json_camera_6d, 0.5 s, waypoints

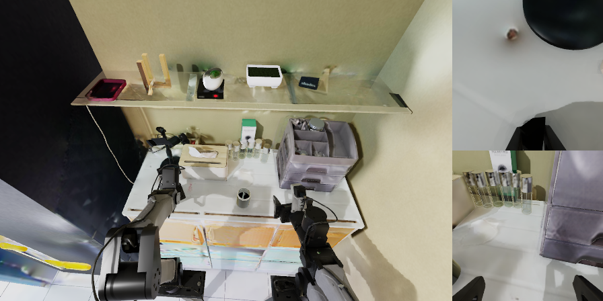R 227 175 749, -14 -51 85, 99 -11 10, 88. L -235 185 843, -26 15 95, 89 -34 30, 21. Camera 774, 1 -66 -75
{"right": {"position": [0.227, 0.175, 0.749], "rotation": [-0.039, -0.855, -0.517, 0.989, -0.105, 0.099], "gripper": 0.088}, "left": {"position": [-0.235, 0.185, 0.843], "rotation": [-0.369, -0.928, 0.047, 0.892, -0.339, 0.299], "gripper": 0.021}}

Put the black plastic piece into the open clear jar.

{"right": {"position": [0.227, 0.175, 0.749], "rotation": [-0.039, -0.856, -0.516, 0.989, -0.105, 0.100], "gripper": 0.088}, "left": {"position": [-0.218, 0.172, 0.808], "rotation": [-0.349, -0.934, 0.079, 0.904, -0.313, 0.292], "gripper": 0.017}}
